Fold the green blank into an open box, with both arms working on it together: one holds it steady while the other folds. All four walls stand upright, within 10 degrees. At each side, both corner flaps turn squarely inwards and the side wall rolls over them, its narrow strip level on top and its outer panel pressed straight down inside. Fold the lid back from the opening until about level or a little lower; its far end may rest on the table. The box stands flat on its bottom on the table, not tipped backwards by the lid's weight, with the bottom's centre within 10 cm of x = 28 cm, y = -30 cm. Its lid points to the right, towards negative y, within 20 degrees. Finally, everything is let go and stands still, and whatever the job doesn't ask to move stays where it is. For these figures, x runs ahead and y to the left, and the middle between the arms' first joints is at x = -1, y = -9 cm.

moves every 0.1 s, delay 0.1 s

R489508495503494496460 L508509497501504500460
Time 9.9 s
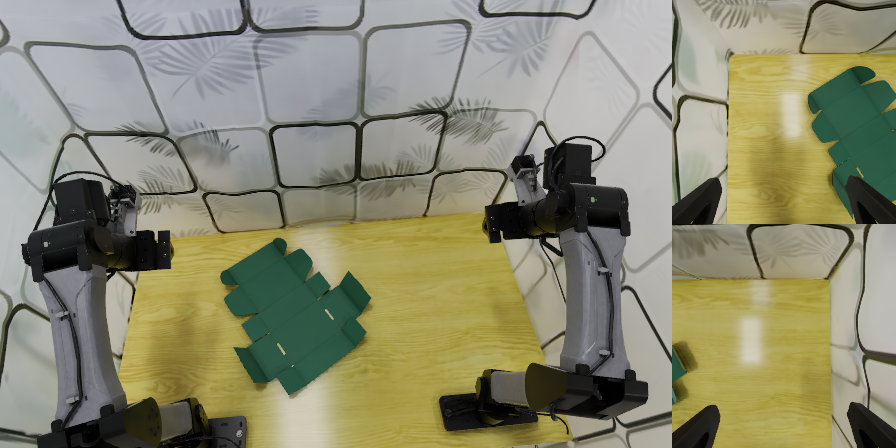C556 R582666364498587549600499505092 L406668348492586550599501513092

R477516490505487493460 L516519494501508499460
R468520485508482490477 L523525492503511499460
R468513486513480488500 L527520493506514499460
R471511490516480487500 L528517497509515499460
R472512493516481487500 L528516499509515499476
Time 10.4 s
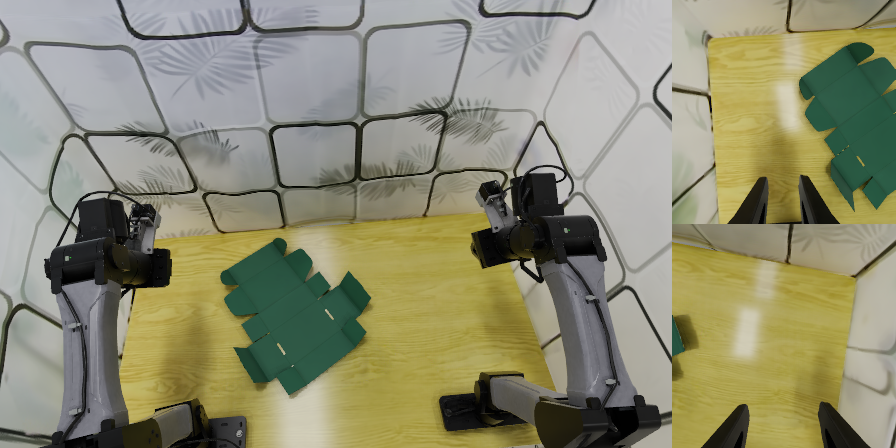C556 R569677356494586551596490528051 L413680343498588547600500503006

R472513495516481487500 L528518499509516499495
R472513496516482487500 L528518499509516498500
R472512495516482487500 L528519499509516498500
R472512495516483488500 L529518499509516498500
R473511496516483488500 L529519499509516498500
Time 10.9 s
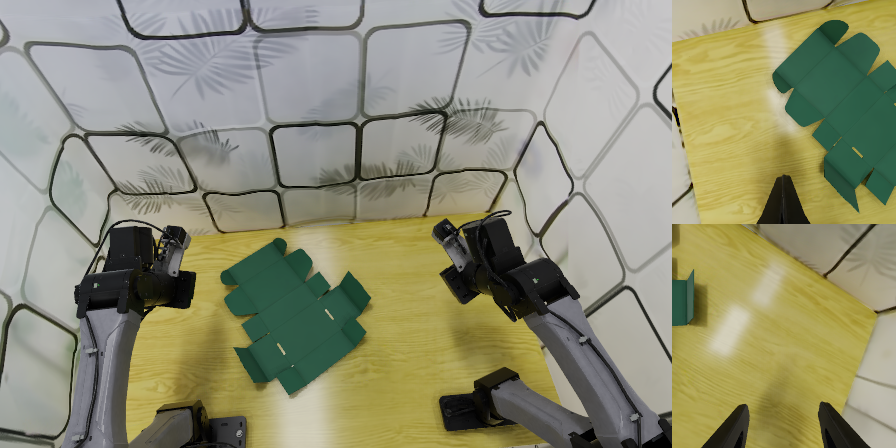C556 R554688349489581558580472553051 L423691340508587549599499486000

R473512496517484489500 L529518499509515498500
R472511496517484489500 L529518498509515497500
R471511495517484490500 L529518499509515497500
R471510496517484491500 L529518499509515497500
R470511496516484491500 L529519499509515497500
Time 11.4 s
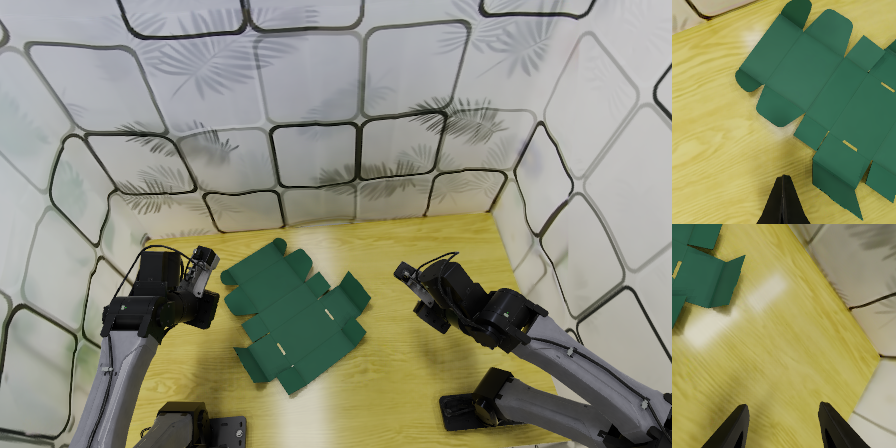C556 R540698341483575564556454569051 L433703336517585549595498470000

R469511496516484491500 L529519499508515496500
R467511496516484492500 L529518498508515496500
R467513495515484491500 L530518499509515496500
R466514495515483491500 L531518498509515496500
R465513494515483492500 L530518498509515496500
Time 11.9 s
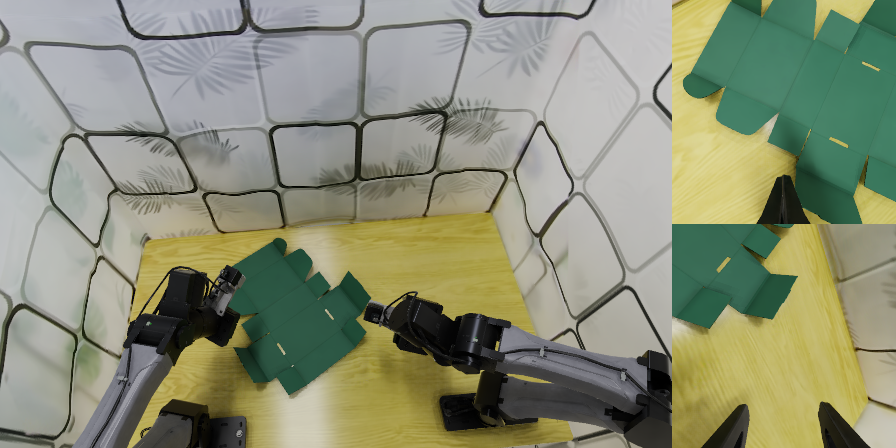C556 R527708334475570567528439574051 L442715333527584548589498454000

R464513494515482493500 L530517499509515495500
R463513493515482493500 L530517499509514495500
R462513492515482493500 L531517499509515495500
R462514492514481493500 L532517499509515495500
R464516492514481493500 L531517500508514494500
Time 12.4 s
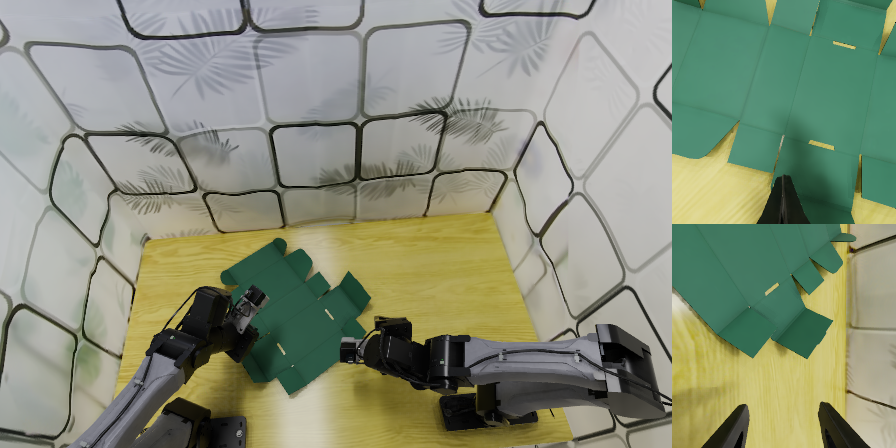C556 R513719327466566567497428569051 L452726329536582545579499439000

R470517493513482494500 L530517500507513495500
R475516494512484496500 L527514501507512495500
R482507498510489499500 L522506503506509495500
R483505499509491500500 L519504503506508495500
R484503499508492500500 L518502503506508495500
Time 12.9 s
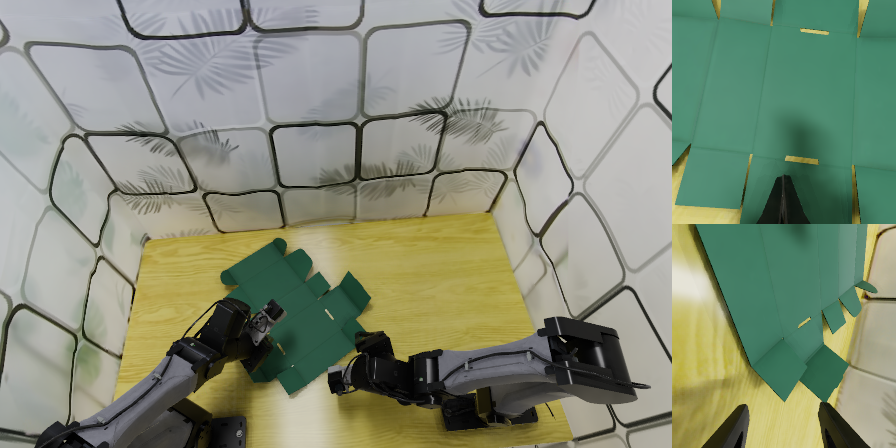C556 R507727323459564565478424561051 L458734328542580543572499431000

R487507498507492499500 L517505499505508496500
R491504499506494499500 L514503499504507496500
R492502499506495500500 L514501500504506496500
R491502499505495500500 L513501500504506496500
R492504498505495499500 L512503498503506497500
